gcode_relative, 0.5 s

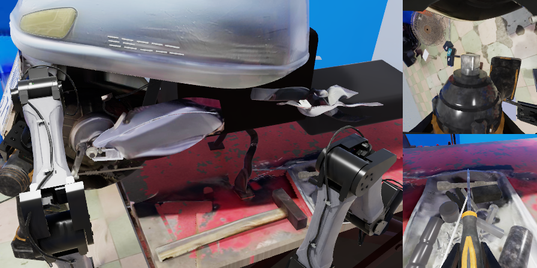R 313 -434 46, 91 5 -41, 5 -100 1, 25. L 192 361 292, 23 50 -84, -13 -83 -54, 66. Camera -580 11 884, 83 -4 -56, -5 -100 0

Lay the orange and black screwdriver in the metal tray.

T1 G91 G1 X0.2 Y0.5 Z-0.7 A0.0 B0.0 C0.0 S0.0
T2 G91 G1 X0.0 Y0.0 Z0.0 A0.0 B0.0 C0.0 S25.1
